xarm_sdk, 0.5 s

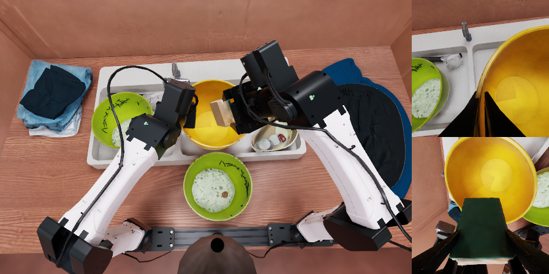R 284 -27 357, 33 47 -82, -81 -30 -50, 55. L 355 104 262, 69 -4 -73, -11 -99 -5, 6. Camera 3 19 887, 38 2 -93, -3 -100 -4
right.set_servo_cartesian([284.1, -26.9, 357.1, -148.7, 16.6, -59.9])
right.set_gripper_position(509)
left.set_servo_cartesian([354.9, 104.3, 261.9, -176.0, -43.2, -9.2])
left.set_gripper_position(53)

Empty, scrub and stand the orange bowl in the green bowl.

right.set_servo_cartesian([286.4, -21.4, 358.5, -147.7, 15.6, -60.5])
right.set_gripper_position(133)
left.set_servo_cartesian([348.3, 117.3, 265.2, -181.9, -42.9, -1.7])
left.set_gripper_position(0)
